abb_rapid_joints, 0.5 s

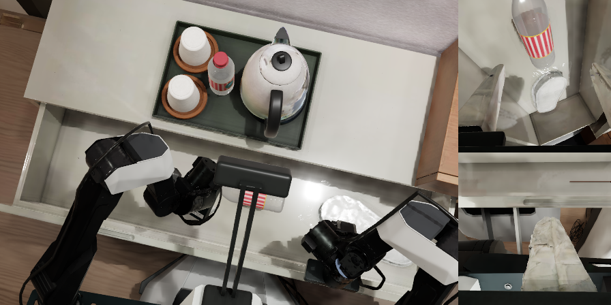R joints 51 91 -19 4 -15 53, 81 -213 312, -24 2 -97, -7 -100 -1, 0. L joints -47 117 -36 -41 15 -104, 243 57 247, 24 -35 -90, 90 -26 35, 79. Camera 129 13 1596, 16 3 -99, 17 -99 0
T_ROB_R: MoveAbsJ [50.9,91.4,-18.9,4.5,-14.8,52.9], vmax, fine, tool0;
T_ROB_R: g_MoveTo 0.0;
T_ROB_L: MoveAbsJ [-46.5,116.6,-35.9,-41.3,14.7,-103.8], vmax, fine, tool0;
T_ROB_L: g_MoveTo 79.3;

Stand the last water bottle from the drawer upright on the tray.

T_ROB_L: MoveAbsJ [-42.4,125.1,-40.7,-43.5,7.9,-111.0], vmax, fine, tool0;
T_ROB_L: g_MoveTo 82.6;
